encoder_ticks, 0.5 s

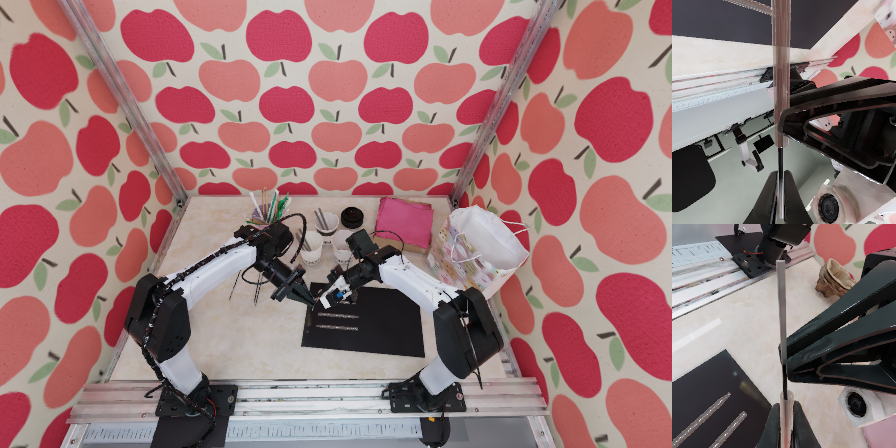R joints 30 92 64 -42 -56 -102, 219 -17 154, -25 82 -52, 69 53 50, 7. L joints -33 102 82 -71 63 -55, 192 3 191, -48 -74 -47, 55 -67 50, 4. Camera -114 -48 890, 63 -2 -78, -1 -100 1
2385,3092,2775,1571,1405,885,7,1677,3205,2983,1243,2762,1417,4

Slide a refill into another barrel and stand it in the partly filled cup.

2386,3089,2775,1571,1405,886,0,1716,3229,3019,1183,2752,1489,15
